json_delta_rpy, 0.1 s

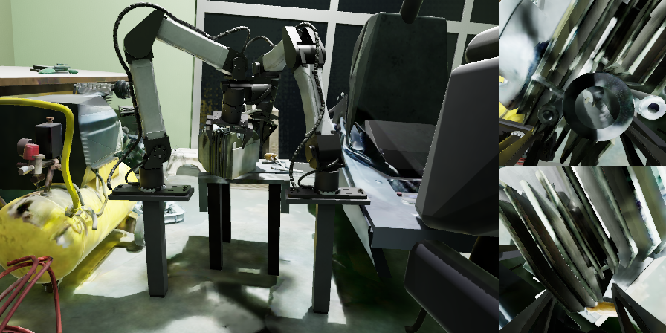R 297 -35 101, -26 23 -94, 79 61 -7, 75. L 154 45 112, 37 17 -91, 14 -98 -13, 92. Camera -969 -83 328, 97 5 -25, 5 -100 0

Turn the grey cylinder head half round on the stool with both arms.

{"right": {"grip": 0.79}, "left": {"position": {"x": 0.3, "y": -0.4, "z": 0.2}, "grip": 1.00}}
